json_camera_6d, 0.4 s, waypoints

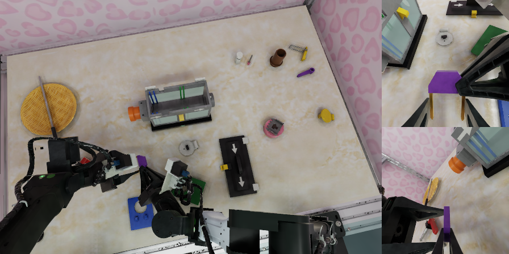R -132 121 687, -58 -71 39, 55 1 84, 6. L -166 109 694, 72 -8 68, 30 93 -20, 42. Camera 767, 0 -28 -96
{"right": {"position": [-0.132, 0.121, 0.687], "rotation": [0.602, -0.700, -0.385, 0.548, 0.012, 0.837], "gripper": 0.006}, "left": {"position": [-0.166, 0.109, 0.694], "rotation": [0.623, -0.348, -0.700, 0.295, 0.934, -0.201], "gripper": 0.042}}

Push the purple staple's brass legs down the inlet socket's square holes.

{"right": {"position": [-0.130, 0.119, 0.686], "rotation": [0.609, -0.691, -0.390, 0.550, 0.013, 0.835], "gripper": 0.000}, "left": {"position": [-0.165, 0.109, 0.693], "rotation": [0.623, -0.346, -0.702, 0.295, 0.935, -0.199], "gripper": 0.057}}
